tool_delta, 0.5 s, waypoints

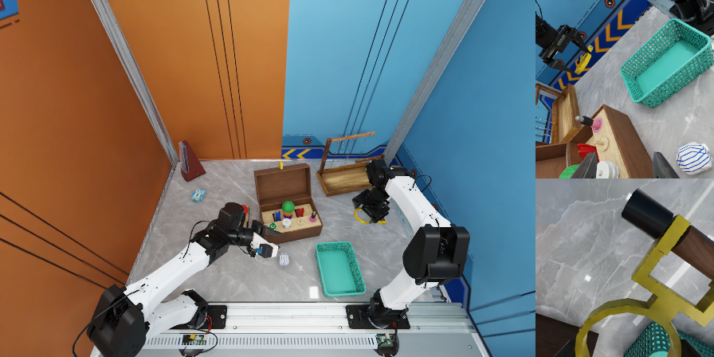R 368 737 447, 2 100 8, 55 6 -84, 71. L 27 680 315, 92 39 7, -22 66 -72, 41. Camera 879, -1 76 65, 100 1 0

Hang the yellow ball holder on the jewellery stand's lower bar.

R372468427535475397459 L498513509491488555499
